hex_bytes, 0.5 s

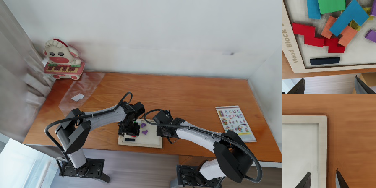R 138 858 319, -3 95 31, 100 6 -7, 33. L -55 844 290, 7 98 -17, 99 -9 -7, 70. Camera 906, 1 82 57, 100 -1 0

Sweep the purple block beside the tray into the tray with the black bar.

8A0AB064F83D81C80DA2C84456661F7DE82180F3E0
